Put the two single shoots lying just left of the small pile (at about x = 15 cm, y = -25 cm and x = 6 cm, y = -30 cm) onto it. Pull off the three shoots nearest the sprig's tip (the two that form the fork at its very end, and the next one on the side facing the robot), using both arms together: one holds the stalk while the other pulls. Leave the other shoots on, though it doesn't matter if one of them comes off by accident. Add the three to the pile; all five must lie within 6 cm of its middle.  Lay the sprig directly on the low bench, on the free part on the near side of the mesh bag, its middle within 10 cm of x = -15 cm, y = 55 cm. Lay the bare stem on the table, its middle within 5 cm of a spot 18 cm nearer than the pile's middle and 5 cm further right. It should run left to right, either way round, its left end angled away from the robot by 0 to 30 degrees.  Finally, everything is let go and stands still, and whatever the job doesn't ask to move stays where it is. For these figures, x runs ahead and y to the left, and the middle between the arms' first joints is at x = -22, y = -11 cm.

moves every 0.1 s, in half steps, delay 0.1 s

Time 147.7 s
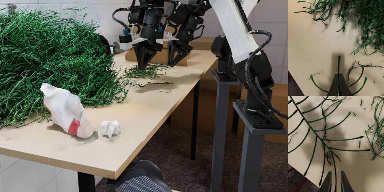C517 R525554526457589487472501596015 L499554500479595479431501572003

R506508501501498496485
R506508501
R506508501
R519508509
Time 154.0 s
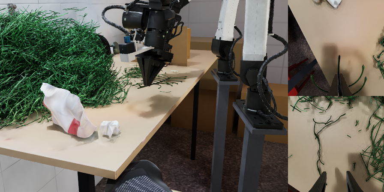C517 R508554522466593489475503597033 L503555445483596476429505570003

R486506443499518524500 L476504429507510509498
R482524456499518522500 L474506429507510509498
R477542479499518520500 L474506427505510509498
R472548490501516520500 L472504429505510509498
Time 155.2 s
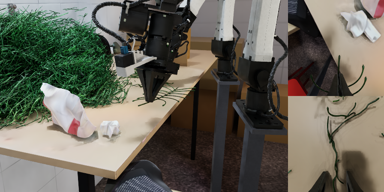C517 R510569514460591490480502598033 L504557417484596478431505572003

R479494497502506514500 L473502481504504512498
R480494499502506512500 L472502484504504512498
R482496498502506512500 L472502484504502512498
R484498500502506512500 L471502482504502512498
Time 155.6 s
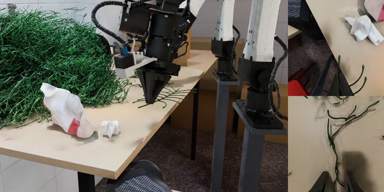C517 R509569513459591490480502598033 L504557414484596479431505572003

R486498500503506510500 L472502486502502512498
R488498502503506510500 L470502490502504512498
R488498502503506508500 L469502496502504512498
R488498502503506510500 L471502498502502512498
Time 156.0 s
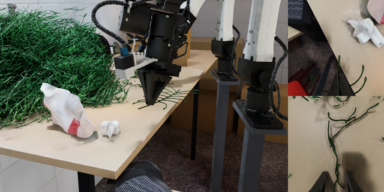C517 R509569513458590490480502598033 L504557412484596479431505573003

R488498502503506510500 L471504498504502512498
R492498501503506508500 L471504498504500512498
R494498501503504504500 L475504497503500510498
R494498503 L484504498
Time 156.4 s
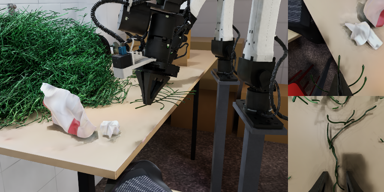C517 R508569513456589491482501598033 L501556412480596479431501573003

R496498501 L490506499
L496508501
L500508500
L502506500
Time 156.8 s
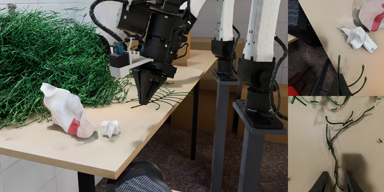C517 R508569513455589492483500599033 L500556412478596480432499573003

L504504499
L504502499
hold
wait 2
R498498500500500502467
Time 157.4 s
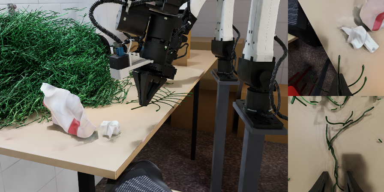C517 R508569513455589492483500599033 L500557412478596480431500573003

R498498500500500502467
R500500502500500500488
hold
hold
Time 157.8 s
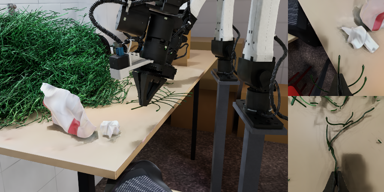C517 R507569513455589493483499599005 L500557412478596480431500573003

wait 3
L507500491
L509502481
R502480500498502500496 L520504457
R504460499 L526502440
R513432504500512500496 L529500428
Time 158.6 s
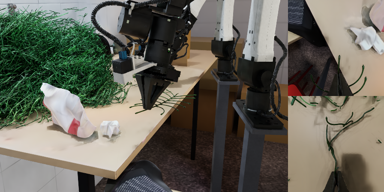C517 R508569514455589493483499599005 L504559405482596480429501571003

R515406510498520502496 L522496426499508506498
R519402520497536504496 L518492427497510508498
R531416536499548504496 L516490427497512510498
R545446550502556500496 L516492425497512508498
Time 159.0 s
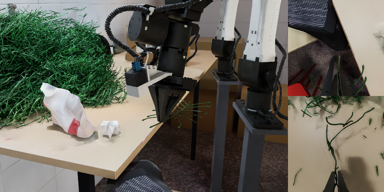C517 R510557516454589497495501600005 L511560392484597480428502569003

R548462558502560500496 L516494425497512508498
R547472560502562502496 L514496425497512508498
R547478564503564504496 L512498422497512508498
R549484566502564502496 L509496418497512508498
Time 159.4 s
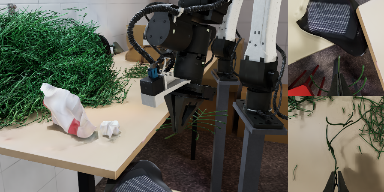C517 R517554523456589510523500597005 L518562380484597481428502569003

R554490569502564502496 L504490413495512509498
R554494571504562501496 L500486409493510511498
R554494573504564501496 L502486409493510511498
R553494576506564501496 L506488408493510511498
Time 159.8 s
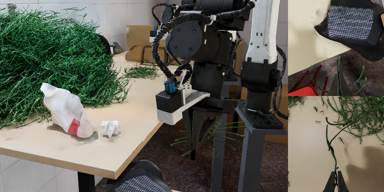C517 R523553531460589522549501587005 L524564367484597482428501570003

R551494576506564501496 L508488408493510509498
R549494580506564501496 L507488406493510509498
R549494582506564501496 L508490408493510509498
R549494580506564499496 L510490408495510509498
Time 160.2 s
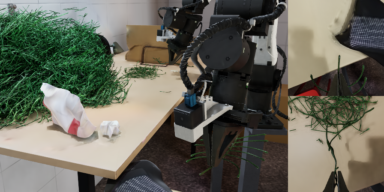C517 R528554540468589532573501569005 L529564354483597481429501570003

R549494578506562499496 L512492412495510507498
R549496578508562499496 L512492412497510506498
R551496578508560499496 L515496417499508506498
R549496578508560497496 L520500421501508506498
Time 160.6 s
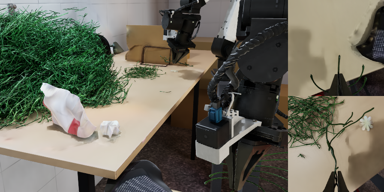C517 R533554550479589540590502544005 L534565338481596479429502571003

R549496576508558497496 L522502426503508504498
R548498574508558497496 L521508429504508503498
R548500570507556495496 L519512429504508503498
R550508568507556493496 L517526433505506505498
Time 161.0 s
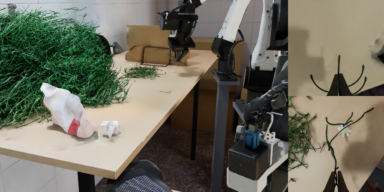C517 R537554561491589544599503514005 L539567324481596478430502571003

R551516566507556491496 L520534439505506505498
R547534552507548491496 L515544449505506505498
R538544539507540491496 L509546458504506503498
R524542525505530495496 L500538470503506504498
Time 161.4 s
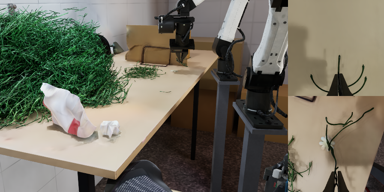C517 R543559569506589545599499489005 L545575315481596479430501571003

R513536518506522499496 L494532473501506506498
R508530513506514503496 L495524475499504506498
R508528511506510501496 L494518473499504506498
R507522509506510499496 L494514473497502506498
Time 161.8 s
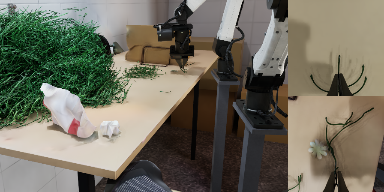C517 R544565570509589544598499481005 L546581313481597482431500572003

R507516509506508499496 L490508473497502506498
R509510509506506499496 L489508479497502506498
R513506508506504497496 L487510480495502507498
R513504510505504495496 L486512484495502507498
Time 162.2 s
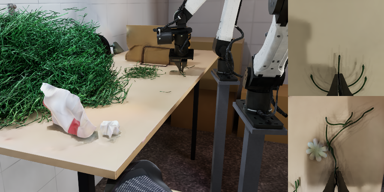C517 R543568570508589544598501479005 L547583312481597483431500572003

R513504510505504495496 L486516484495502507498
R515504510505504495496 L486514488497502506498
R517502510505504495496 L489514491499502506498
R517500510505504493496 L489510495501502506498
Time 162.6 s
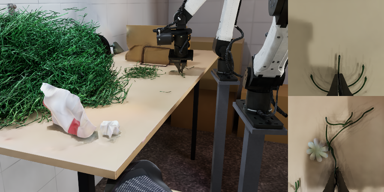C517 R543569570508589544598502479005 L546584311481596481431501572003

R517498510505504493496 L489508495499502506498
R517498510505504493496 L489506493499502506498
R517498508505504493496 L489506493499502506498
R517498508505502493496 L489506495
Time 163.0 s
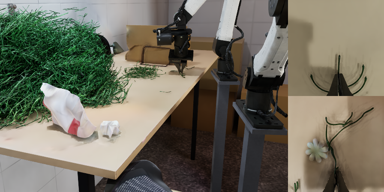C517 R543569571508589545598502478005 L546584310480596481431500572003

R515498506503502494496 L494504497
R515498504503502494496 L495498495
R512498502 L497496494
R508498499 L497496496
